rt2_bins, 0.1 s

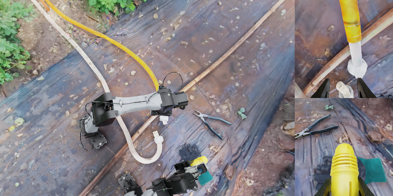R 311 -267 111, 78 -15 -60, -20 -98 -2, 42. L 350 41 96, -2 6 -100, 77 -64 -5, 45. Camera 179 -75 1002, 18 22 -96, 79 -62 0

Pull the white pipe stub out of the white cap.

0 129 128 128 127 128 128 178 128 128 128 129 128 128 129
